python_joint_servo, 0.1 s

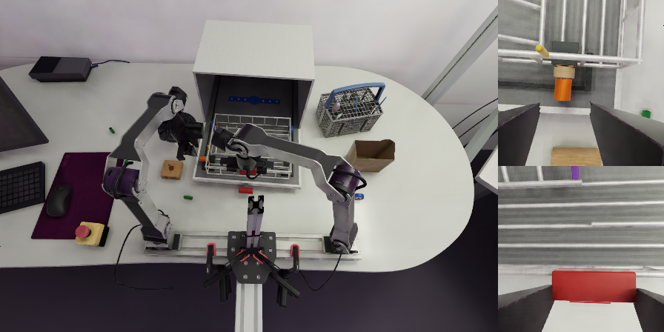R joints 60 110 93 -68 9 64, 217 19 141, 17 -3 -99, -7 -100 2, 56. L joints -7 97 75 -67 13 82, 298 205 142, 1 -22 -98, -100 2 -2, 40. Camera -188 14 920, 48 0 -88, 2 -100 1
right.servo_j([1.052, 1.922, 1.616, -1.192, 0.151, 1.118])
right.gripper.move(0.056)
left.servo_j([-0.125, 1.684, 1.317, -1.177, 0.228, 1.434])
left.gripper.move(0.040)

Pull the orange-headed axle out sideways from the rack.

right.servo_j([1.053, 1.922, 1.616, -1.193, 0.151, 1.119])
right.gripper.move(0.050)
left.servo_j([-0.138, 1.717, 1.342, -1.186, 0.222, 1.468])
